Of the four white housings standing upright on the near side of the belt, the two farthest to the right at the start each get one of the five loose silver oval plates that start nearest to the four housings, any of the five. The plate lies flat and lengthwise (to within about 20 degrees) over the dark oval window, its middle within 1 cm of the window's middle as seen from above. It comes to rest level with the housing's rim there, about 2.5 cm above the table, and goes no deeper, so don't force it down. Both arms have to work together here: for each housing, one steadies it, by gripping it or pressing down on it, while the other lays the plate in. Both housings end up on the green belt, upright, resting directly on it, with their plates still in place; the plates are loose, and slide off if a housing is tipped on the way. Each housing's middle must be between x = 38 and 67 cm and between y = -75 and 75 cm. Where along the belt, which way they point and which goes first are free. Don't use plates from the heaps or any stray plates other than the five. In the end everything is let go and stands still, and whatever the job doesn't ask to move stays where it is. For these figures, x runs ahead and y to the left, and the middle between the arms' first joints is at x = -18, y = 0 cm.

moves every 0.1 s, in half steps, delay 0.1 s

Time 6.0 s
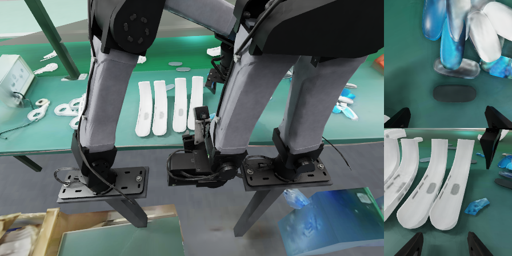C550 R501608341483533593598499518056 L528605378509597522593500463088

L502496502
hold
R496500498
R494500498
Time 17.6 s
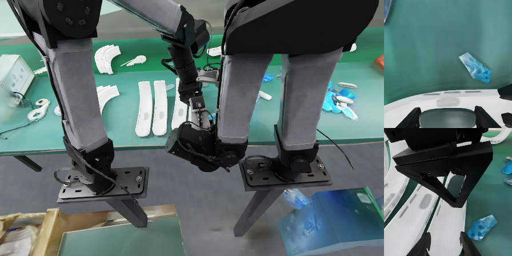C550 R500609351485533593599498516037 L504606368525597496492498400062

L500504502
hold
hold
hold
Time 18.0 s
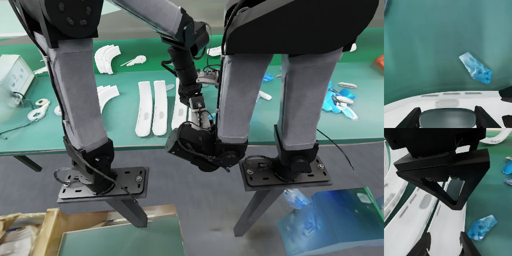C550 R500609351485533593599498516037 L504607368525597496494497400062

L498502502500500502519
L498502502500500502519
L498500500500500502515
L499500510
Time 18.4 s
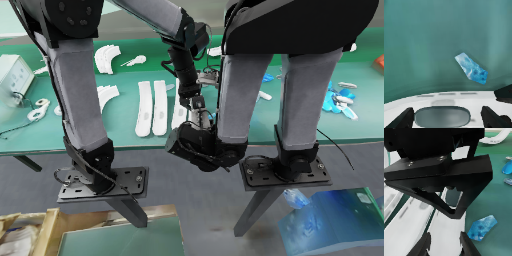C550 R500609351485533593599499516037 L504607366525597494494495400079

L499500510
L499500510
L497482510
L497466510
L488438507
L480410507
L480404507506500498500
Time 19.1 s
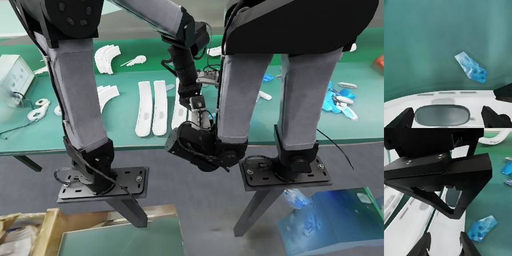C550 R500609351485533593599499516037 L503606367524597494494495400080

L458402494504502498494
L435412472500504502494
L428426464496506504500
R502492502 L418438455496506504492
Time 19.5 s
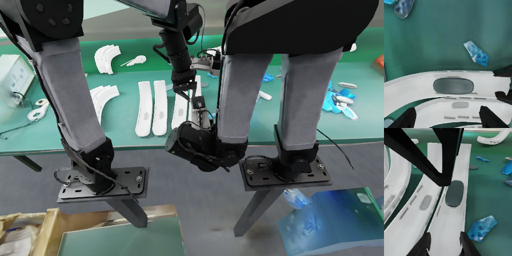C550 R500609351485533593599499516037 L498596370524597500497501400075

R504482506 L411452447494506506492
R504476508 L405462441492506508500
R516474531498498494490 L405464441490508507493
R527476552499498490490 L405466441492508506493
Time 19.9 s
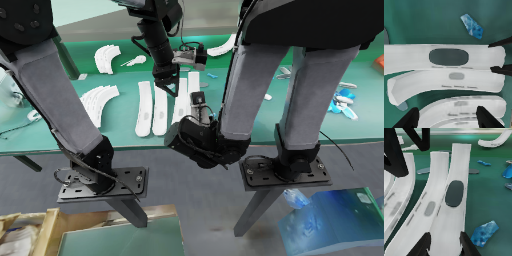C550 R499605352484532593599503516037 L486590368522597502498502400066

R529476556499496490490 L415468441492510504500
R511468561500488498490 L433472442492510504500
R500462566500482502490 L451474447490510501500
R502458574500480504490 L459480450490510501500
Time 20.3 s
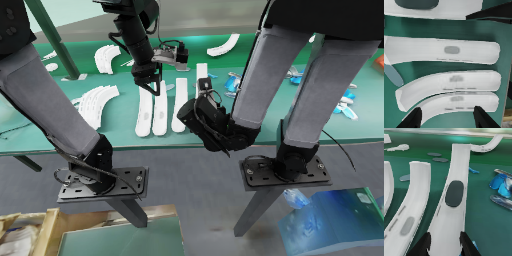C550 R506602362489534593599497513037 L474587366520598502499503400061

R487466549502480504490 L471482452490508501500
R481472551504468506490 L482482455490508499500
R483480559502460504490 L492482460492508500500
R492480574502460504490 L492484460492506500500
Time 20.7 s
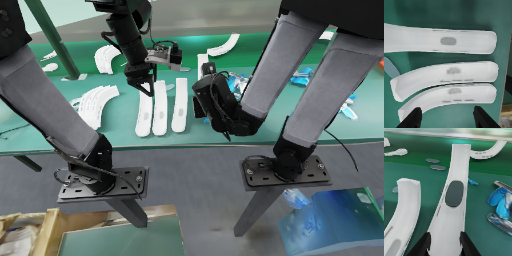C550 R509599372485535592598497518037 L470587365519598501497502400061

R482482575504448506490 L494484462492506498500
R466482574506436508490 L494484462492506498500
R457480556508444508490 L496486466492504498500
R447472561513442511490 L498492472490502497500
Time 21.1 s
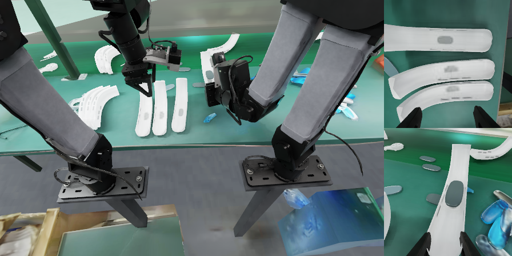C550 R516601384475541588596497529037 L469585363518598501495502400061

R446468567515440513490 L499498480492500498500
R462472576513446511490 L503500488494500498500
R468474580515454511490 L504500494
R464482576514458509490 L506500500
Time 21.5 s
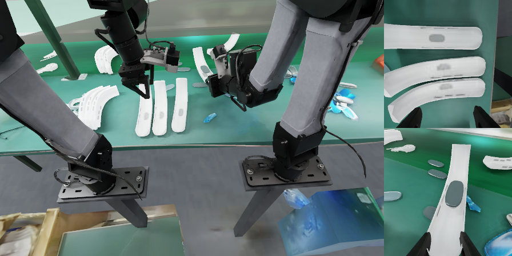C550 R515601396458539582589500546037 L468585360518598498495498400061

R470500580508462506490 L504500502
R477498555506472504490 L504500502
R479502555506480504490
R479512559504486504490
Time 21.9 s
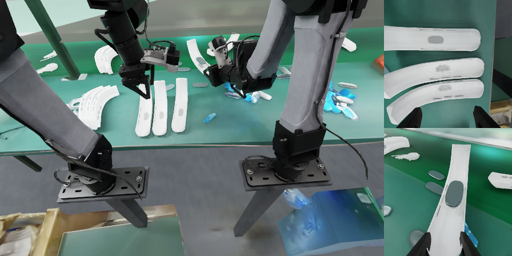C550 R513600408449536578583499555037 L469585359519598497495498400061

R484520577502492504490
R483520583502496504490
R480516577502496504490
R478514565502494504490
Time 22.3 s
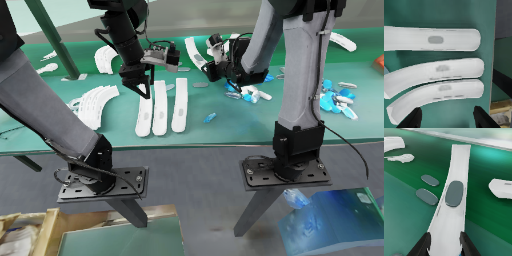C550 R511603419448535578583500556037 L469585359519598497495498400061

R477516553502494504490
R476516543500494502490
R476514537500494502490
R478512533500494502490
